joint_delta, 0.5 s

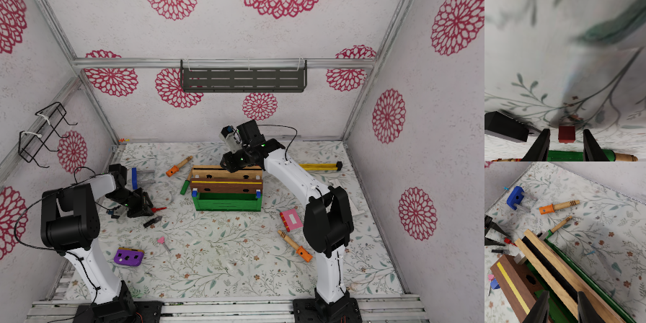R joints 29 115 105 -39 -20 0, 438 4 210, 38 60 -70, 66 -71 -25, 30. L joints 13 114 70 -45 23 -94, 358 317 17, 12 -37 -92, 96 27 2, 35. Camera -117 -51 881, 64 0 -77, -1 -100 -1

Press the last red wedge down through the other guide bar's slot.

R500500500500500500501 L500500500501498499465
